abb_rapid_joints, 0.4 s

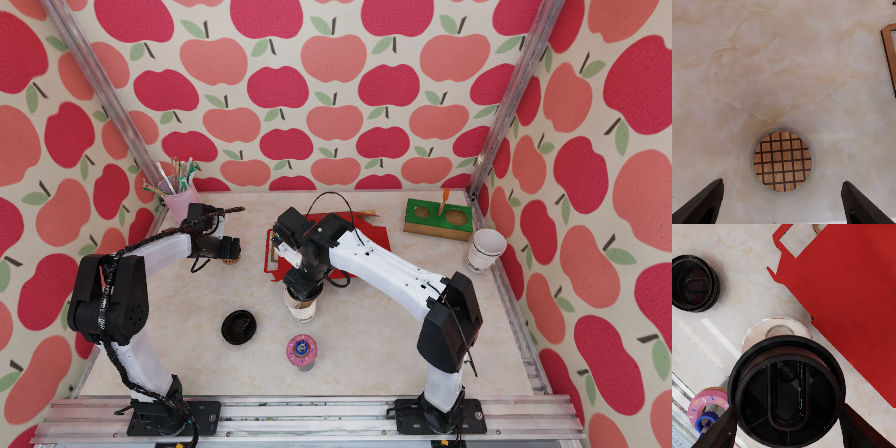R joints 51 101 98 -69 0 2, 252 -3 187, 18 23 -96, 75 -66 -1, 70. L joints -4 105 68 -21 1 0, 444 272 60, 51 -5 -86, -9 -100 0, 79. Camera -139 -82 861, 65 1 -76, -1 -100 -2
T_ROB_R: MoveAbsJ [50.6,101.5,97.9,-69.3,-0.1,1.5], vmax, fine, tool0;
T_ROB_R: g_MoveTo 69.7;
T_ROB_L: MoveAbsJ [-3.6,105.4,67.5,-21.4,1.4,0.2], vmax, fine, tool0;
T_ROB_L: g_MoveTo 79.1;

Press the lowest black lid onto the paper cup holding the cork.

T_ROB_R: MoveAbsJ [51.4,102.1,94.5,-64.6,0.4,1.1], vmax, fine, tool0;
T_ROB_R: g_MoveTo 64.2;
T_ROB_L: MoveAbsJ [-3.5,107.3,66.6,-19.0,1.6,0.0], vmax, fine, tool0;
T_ROB_L: g_MoveTo 79.7;
